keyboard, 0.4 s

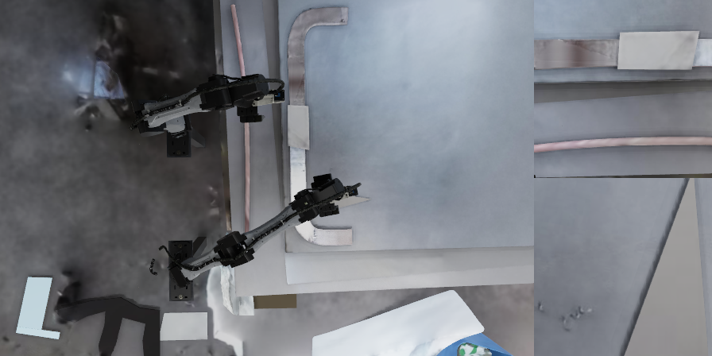R 282 1904 -48, 47 87 12, 21 2 -98, 92. L 37 1692 231, 48 88 3, 2 2 -100, 93. Camera 2000, 3 100 0, 100 -3 0

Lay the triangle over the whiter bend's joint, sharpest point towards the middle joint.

R> d4 f9 s11 e1 j1 L> x1
